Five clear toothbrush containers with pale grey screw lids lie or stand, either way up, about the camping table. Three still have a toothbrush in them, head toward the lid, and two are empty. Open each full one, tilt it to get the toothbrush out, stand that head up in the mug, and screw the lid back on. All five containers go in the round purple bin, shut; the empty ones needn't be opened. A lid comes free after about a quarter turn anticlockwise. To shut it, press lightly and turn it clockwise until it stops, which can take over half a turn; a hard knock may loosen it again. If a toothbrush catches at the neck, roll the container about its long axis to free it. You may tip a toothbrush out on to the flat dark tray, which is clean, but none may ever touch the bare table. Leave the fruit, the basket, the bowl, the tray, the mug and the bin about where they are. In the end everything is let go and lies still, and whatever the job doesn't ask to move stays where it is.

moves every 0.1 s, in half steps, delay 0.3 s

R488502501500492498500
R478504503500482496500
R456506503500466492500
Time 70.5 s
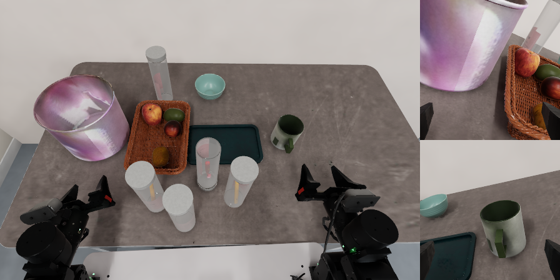C558 R571631308490516598597523507088 L423642300495526596591462515088

R440510502501454488500
R428512498503444484500
R426512492505440484500
R429514484505438484500
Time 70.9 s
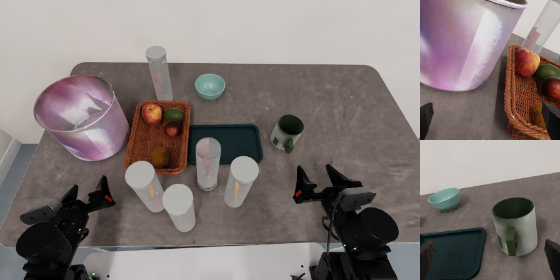C558 R565632308474517595595520522088 L423642300495526596591462515088

R431514478507436486500
R437516474509436488500
R442516471511436491500
R444518465512436493500
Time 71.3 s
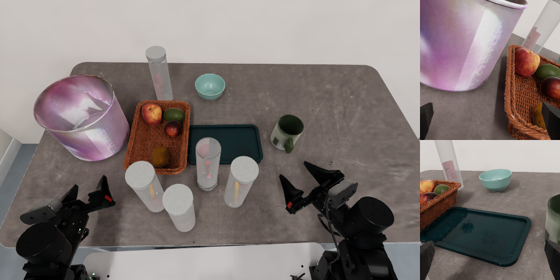C558 R553636306443521579582512556088 L423642300495526596591462515088

R446520463514436495500
R452522465514440497500
R456524465516442499500
R466520472514456503500
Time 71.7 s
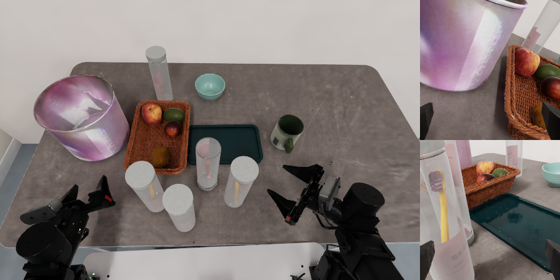C558 R543640301417521552554507584088 L423642300495526596591462515088

R471516476512466503500
R485506487508482502500
R492502492502492502500
R496502494
